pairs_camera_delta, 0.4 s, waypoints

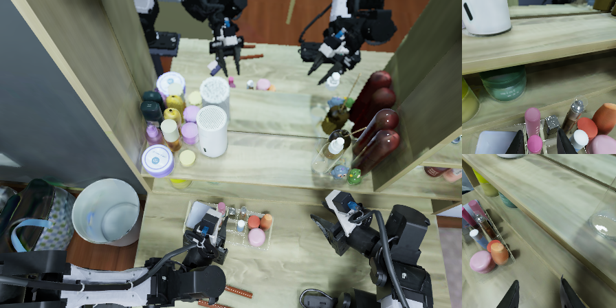R 206 133 757, -59 -38 71, 74 -62 28, 37. L -29 154 788, 37 -67 64, 92 35 -17, 29. Camera 896, 1 -40 -92

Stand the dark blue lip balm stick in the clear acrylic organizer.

R: position x=+0 y=+1 z=+0 rotation rx=-0.3 ry=-0.1 rz=-0.6 grip=+1 | L: position x=+30 y=-9 z=-65 rotation rx=-19.3 ry=+9.1 rz=-1.7 grip=+1
